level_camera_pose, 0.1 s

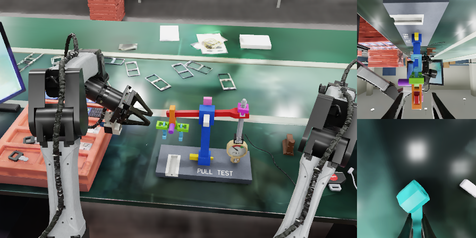R 482 710 680, 34 94 3, -13 8 -99, 12. L -87 552 662, 85 51 -10, 12 0 99, 38. Camera 730, 0 64 76, 100 0 0
R620678420534594503487508401012 L478638415585551490512500599038

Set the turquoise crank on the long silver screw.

R620677420534594504487508401000 L478638415585551490512500599039
